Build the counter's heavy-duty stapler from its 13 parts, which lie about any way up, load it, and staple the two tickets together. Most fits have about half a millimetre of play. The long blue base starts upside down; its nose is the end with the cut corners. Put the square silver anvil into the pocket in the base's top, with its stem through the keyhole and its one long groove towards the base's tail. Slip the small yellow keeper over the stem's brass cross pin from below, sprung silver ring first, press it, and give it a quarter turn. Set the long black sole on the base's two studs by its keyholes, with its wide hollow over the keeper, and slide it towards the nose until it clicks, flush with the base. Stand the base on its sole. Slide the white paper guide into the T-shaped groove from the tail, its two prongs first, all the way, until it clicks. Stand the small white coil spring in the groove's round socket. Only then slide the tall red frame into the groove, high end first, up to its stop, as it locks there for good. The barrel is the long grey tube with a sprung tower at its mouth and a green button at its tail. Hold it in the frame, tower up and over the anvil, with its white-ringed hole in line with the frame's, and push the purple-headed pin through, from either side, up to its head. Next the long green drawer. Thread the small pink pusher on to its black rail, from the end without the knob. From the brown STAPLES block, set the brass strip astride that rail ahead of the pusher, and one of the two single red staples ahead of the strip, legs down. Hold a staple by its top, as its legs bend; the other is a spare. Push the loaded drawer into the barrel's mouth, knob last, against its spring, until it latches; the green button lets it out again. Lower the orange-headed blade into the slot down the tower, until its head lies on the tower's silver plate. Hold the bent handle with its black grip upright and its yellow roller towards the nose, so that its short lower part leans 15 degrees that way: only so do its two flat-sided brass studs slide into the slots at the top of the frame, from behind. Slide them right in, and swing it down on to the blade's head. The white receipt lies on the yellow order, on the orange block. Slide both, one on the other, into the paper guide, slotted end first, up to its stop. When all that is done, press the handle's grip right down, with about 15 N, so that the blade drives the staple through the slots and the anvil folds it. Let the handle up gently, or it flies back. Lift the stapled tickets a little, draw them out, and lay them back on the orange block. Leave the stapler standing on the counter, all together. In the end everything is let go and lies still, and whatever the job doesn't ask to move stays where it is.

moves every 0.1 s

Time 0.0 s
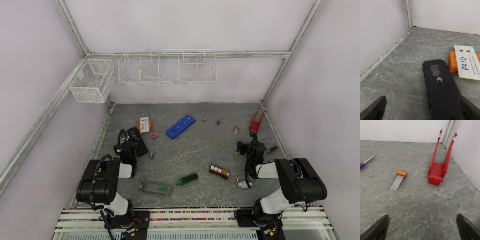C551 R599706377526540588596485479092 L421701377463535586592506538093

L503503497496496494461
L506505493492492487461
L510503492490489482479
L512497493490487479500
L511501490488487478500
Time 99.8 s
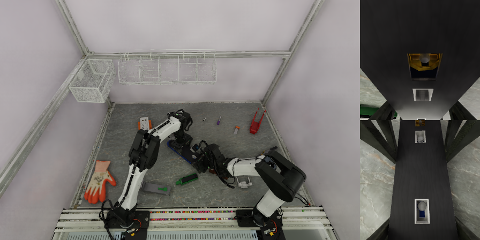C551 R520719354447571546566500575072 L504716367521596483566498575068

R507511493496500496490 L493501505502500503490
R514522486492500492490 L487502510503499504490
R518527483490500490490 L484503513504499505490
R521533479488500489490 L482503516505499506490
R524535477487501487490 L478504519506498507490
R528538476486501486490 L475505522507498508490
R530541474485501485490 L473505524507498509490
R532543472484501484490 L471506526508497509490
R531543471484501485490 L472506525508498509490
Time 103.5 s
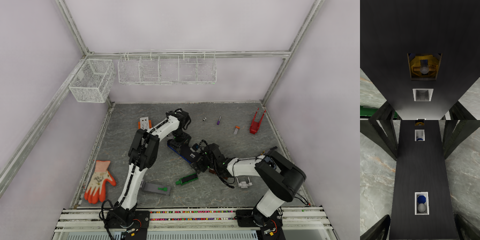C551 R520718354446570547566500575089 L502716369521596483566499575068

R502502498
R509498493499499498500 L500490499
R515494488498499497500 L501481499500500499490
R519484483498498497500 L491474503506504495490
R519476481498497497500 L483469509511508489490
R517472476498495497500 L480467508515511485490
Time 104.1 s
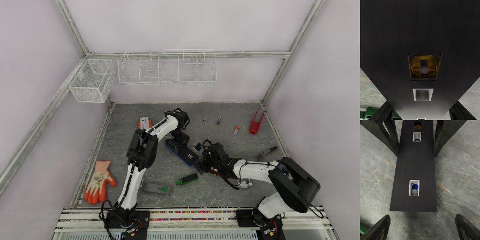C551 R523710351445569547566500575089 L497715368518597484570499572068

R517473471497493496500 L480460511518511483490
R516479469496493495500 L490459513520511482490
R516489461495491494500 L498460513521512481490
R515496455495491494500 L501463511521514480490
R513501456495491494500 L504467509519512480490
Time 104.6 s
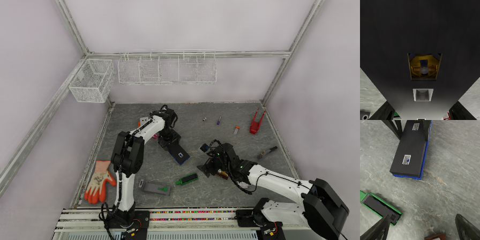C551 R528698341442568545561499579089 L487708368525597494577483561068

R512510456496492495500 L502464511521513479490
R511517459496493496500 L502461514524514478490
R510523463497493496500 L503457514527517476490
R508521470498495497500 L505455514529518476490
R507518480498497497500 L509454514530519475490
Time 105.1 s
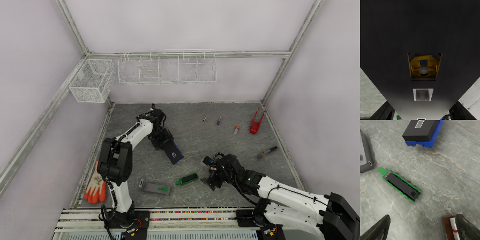C551 R530702327439570538553500585089 L480702368538592506581464545068

R506516486499498497500 L512453514531519475490
R507505496497496501500 L515453514531520475490
R508496503495493504500 L517451514532520474490
R511483513494491509500 L520451513532520475490
R510474516493488511500 L521451512531519476490
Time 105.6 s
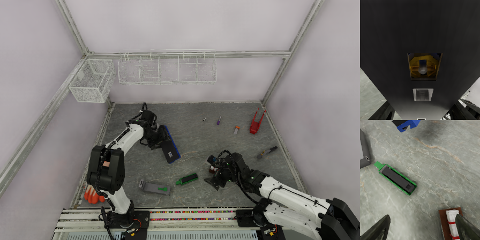C551 R535704329438570535554505584089 L479697368553584514580445524068

R504468514494485513500 L522452512529517477490
R503466511494483514500 L523452512529516478490
R504468508493482514500 L523452511529516478490
R507468509492482515500 L523451509529516478490
R506466509492482516500 L524449509529517477490
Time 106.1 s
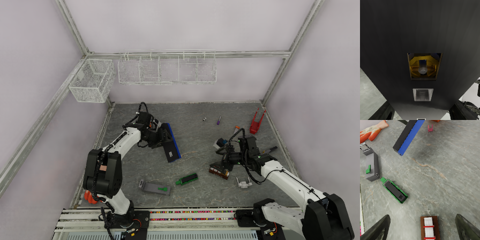C551 R541690343424559526545519587089 L482693368565574519575433503068

R506465508491482518500 L525447508530517477490
R505466506491483518500 L525446508530517477490
R504465506490483520500 L528445505531518476490
R503464506489484521500 L531442503532519475490
R501470501489486519500 L529444502530518477490
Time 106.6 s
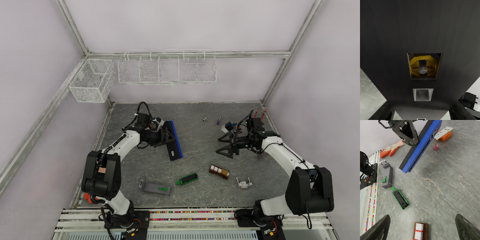C551 R546678355412546512529532590089 L486690369576562521565426485068

R496471500488487521500 L533441500532519476490
R492471500486487523500 L535439499534520475490
R484477500486488520500 L541437495535523473490
R479484497487491517500 L544435493536524472490
R478490488490494512500 L545433492537525472490
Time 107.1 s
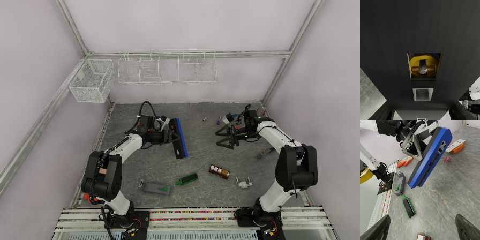C551 R543673360405531498512542590089 L495685368586547520551422463068

R478491486492496509500 L545434490537525472490
R485494488492498507500 L546436489537525473490
R493493490493499506500 L546439487536525473490
R497489492495499506500 L547444486535525474490
R497490491495498505500 L543446484534524476490
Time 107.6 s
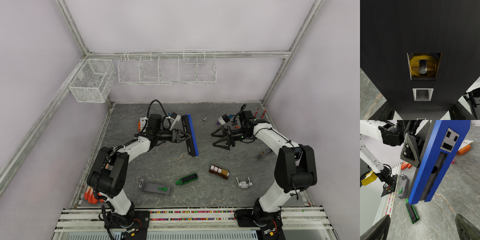C551 R539673359404528496509545589089 L509677368595527513529426440068

R498491490495498505500 L533449484531520479490
R498491490495498505500 L527448484531518480490
R498492492495499504500 L523447486530516481490
R498494494497499503500 L522449486529515482490
R499496496 L520451486527515484490
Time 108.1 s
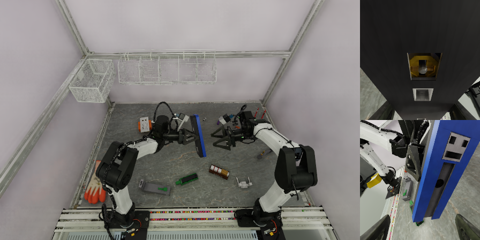C551 R538671357403524494506548587089 L521675366599515504513432428068

R499499497 L517450487527514484490
L514450488526512485490
L513452488525511486490
L512455488523511487490
L513457488523511487490
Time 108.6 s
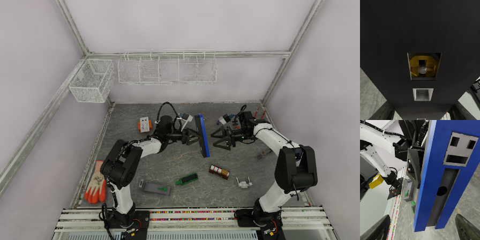C551 R538671357403523493506549587089 L525674365599511501508436424068

L511458489522510487490
L507458489521509487490
L505457489521509488490
L503456490521508488490
L503456490521508488490
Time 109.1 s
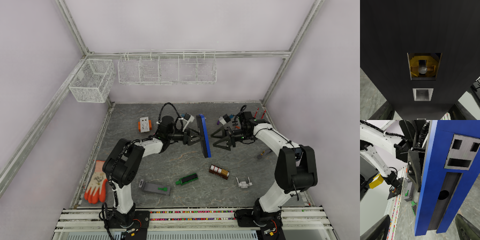C551 R538671357403523493506550587089 L527674365599510499506437423068

L503457490521508488490
L503458490520508489490
L502464491518506490490
L500471493515504492490
L499477495512502493490
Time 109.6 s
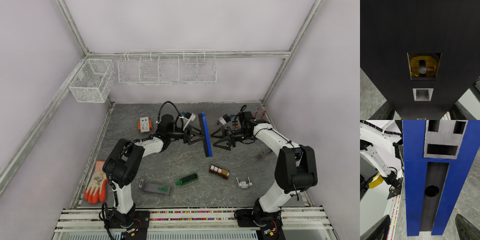C551 R538671357403523493506549587089 L528668363600505493497444417068

L499481498510500494490
L499484500508499495490
L499488501506499497490
L499492501503498498490
L499496501
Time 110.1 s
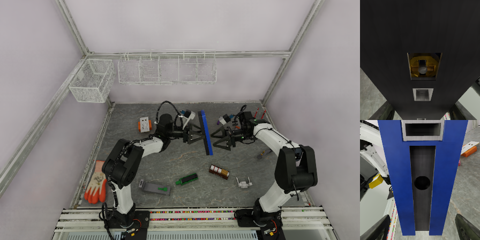C551 R538671357403523493506549587089 L528663362600500492493452413068

hold
L500504502
L500505503
L500506502
L500505502
L500505501
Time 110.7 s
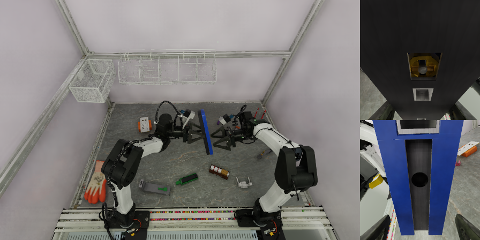C551 R538671357403523493506549587089 L528662362600499492493453412068

L500505501
L500505500
L500505500
L500505500
L500504500
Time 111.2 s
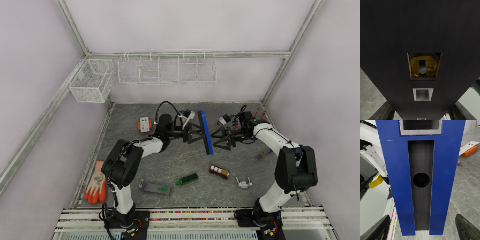C551 R538671357403523493506549587089 L528662363600500493494452412068

L500503500
L500503500
L500503500
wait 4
R495501501
R490501501
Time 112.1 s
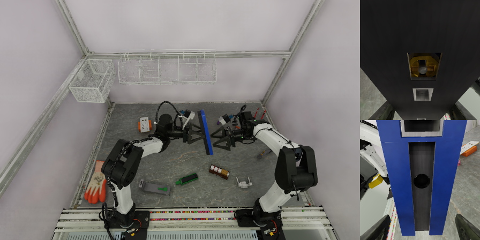C551 R537671357403523493506549587089 L528663363600500493494451413068

R489501502
R490500503
R492500505
R493501505
R492501504501500500500
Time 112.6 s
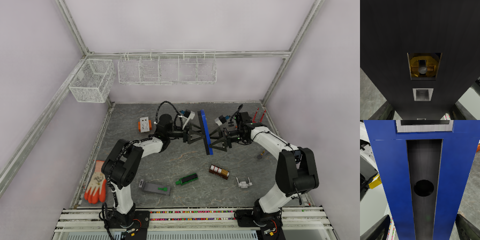C551 R533672356403523492505550587089 L528663363600500493494451413068

R492501502
R493501501
R496501502
R498499504
R500498504
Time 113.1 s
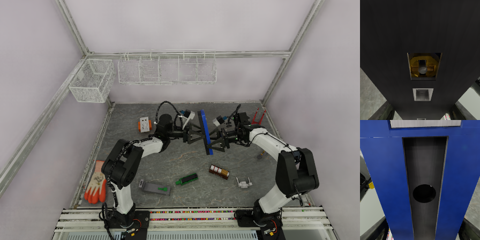C551 R531673356403524492505550586089 L528663363600500493494451413068

R500499503
R500499503
R500499503
R500499502
hold
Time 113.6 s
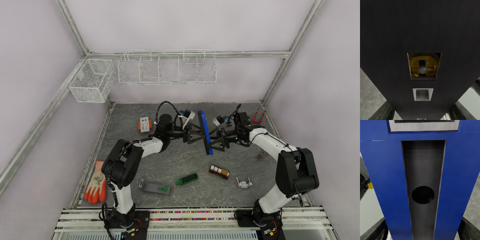C551 R531673356403523492505549587089 L528663363600500493494451413068

hold
hold
hold
R500499500500500501460
R500500500500500501460
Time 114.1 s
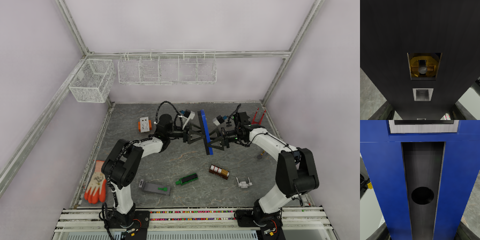C551 R531673356403523493505549587072 L528663363600500493494451413068

R500500500500500501460
R500500500500500501460
R500499500500500501460
hold
hold
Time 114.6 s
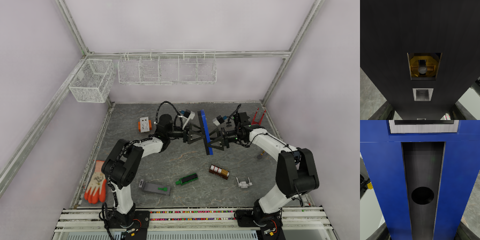C551 R531673356403523493505549587073 L528663363600500493494451413068

hold
hold
L500499500501500500519
L500499500500500500519
L500499500500500500517
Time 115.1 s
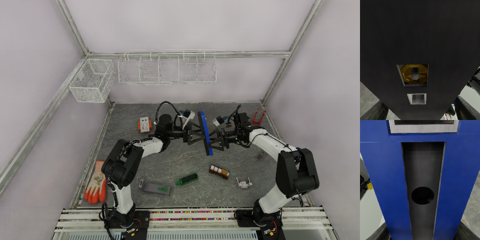C551 R531674356403524493507551586072 L528663363600499493494453412084

R500496500
R499494500502498502490 L500502500
R499494500502498502490 L500502500
R499494500502498502490 L491503500
R499494502503499502490 L482503499498501501500
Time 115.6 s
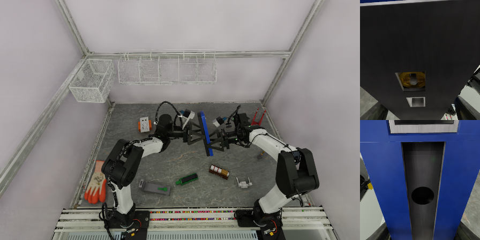C551 R531674356403525493507551586072 L528662363600499493494453412085

R499494502502499502490 L476503499
R499494502 L471503498
R501498509503500498490 L475500496
R504503516502501493490 L480499494
R503511525502500486490 L479497492499503501500
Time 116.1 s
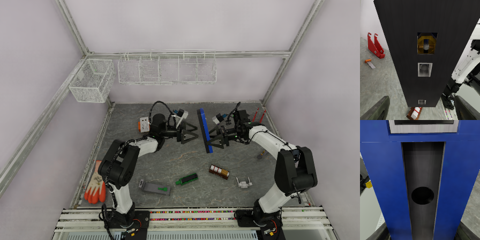C551 R531672358403525493506547588072 L520664364600500495495451413085

R502519531501500479490 L475495493497502501500
R503527530501500474490 L470484494497500501500
R504532524500500472490 L468475494497498501500
R506531512498500475490 L475478493496499501500
R504532509498499474490 L478476492495498502500
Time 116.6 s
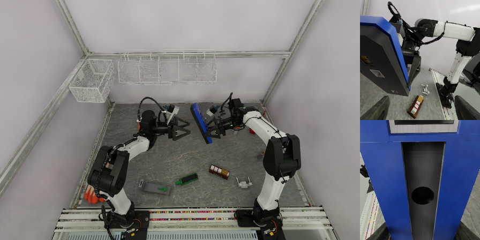C551 R531675373411545495515539591072 L510655365600499498498455411085

R504533510499498473490 L479477494493498502500
R503534513501497470490 L479478495493497502500
R504536512501496469490 L479476496495497501500
R506538507502496468490 L483480497497498501500
R507538503502495468490 L485485497498498501500
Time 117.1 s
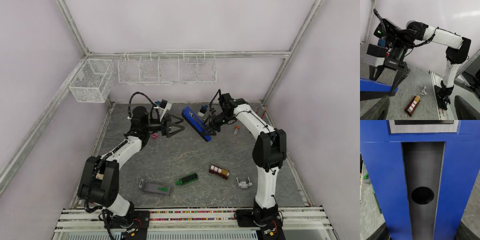C551 R528684380430571493519528594072 L503645363600500504503453412085

R508538500503495468490 L490492498
R508537500504494468490 L493497498
R508536498505494468490 L496498498
R508535496506494468490 L496498498
R508535494507493468490 L496498498
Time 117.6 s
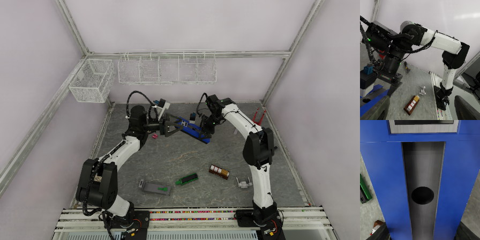C551 R526694379455589492515516598072 L501644363600500505504451413085

R509534493507493468490 L496497498
R509533492508493468490 L497497498
R510532491509493468490 L499497498
R510530490509493470490 L500497498
R511528489509494472490
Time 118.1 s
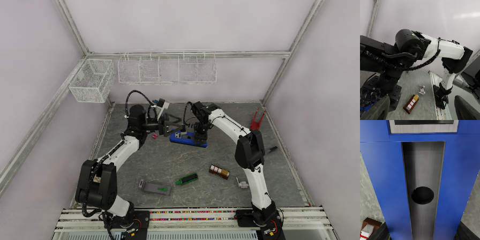C551 R521702375481598497503504600072 L501644363600501504504451413085

R513527491507496475490
R515527495505499479490
R516524498504501484490
R517523499503502486490
R517520499503502488490
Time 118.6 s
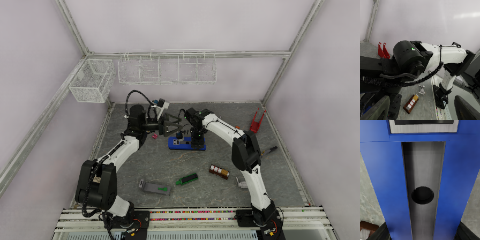C551 R520708372491600500498500600072 L501643363600501504504451413085

R516518499502502489490
R515518498502502489490
R516518497501502489490
R517518497501502488490
R517517497501502488490
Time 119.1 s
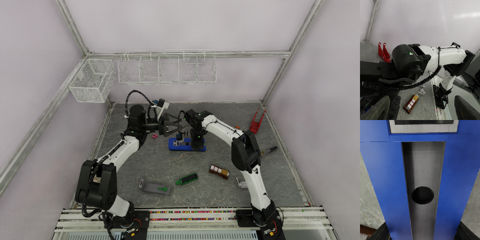C551 R520710372492600500498500600072 L501643363600501504504451413085

R517515497501502489490
R517514497501502489490
R517513497501502489490
R517511497501503489490
R517511497501503489490
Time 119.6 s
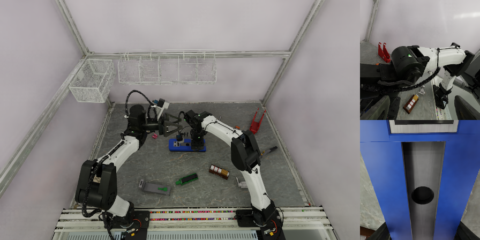C551 R520712372493600500498500600072 L501643363600501504504451413085

R515510498501502490490
R512506500501502492490
R509503501501502494490
R507501500501502496490
R504500499
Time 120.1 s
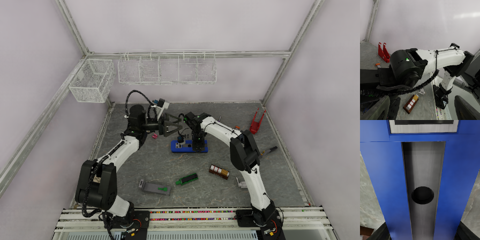C551 R524714371501600501499499600072 L501643363600501504504451413085

R502500499
hold
R499498500
R499498500
R499498500
R499498500
R499498500
R499498500
R499498500
R499498500
R498502501501499502490
R497504501
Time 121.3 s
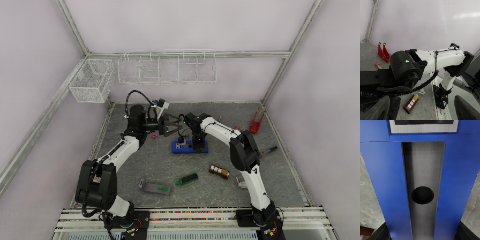C551 R524715371503600501500499600072 L501643363600501504504451413085

R497505502
R496504503502499503490
R495505503502499503490
R497506501
R498504501500499501490
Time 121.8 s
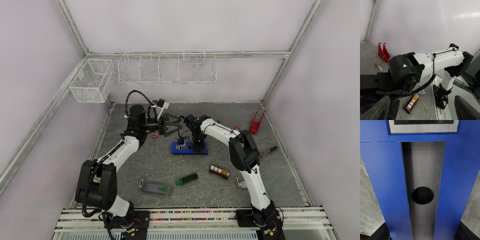C551 R524718371502600501500499600072 L501643363600501504504451413085

R499502501
hold
hold
hold
R500501501500499500518
R500501501500499500518
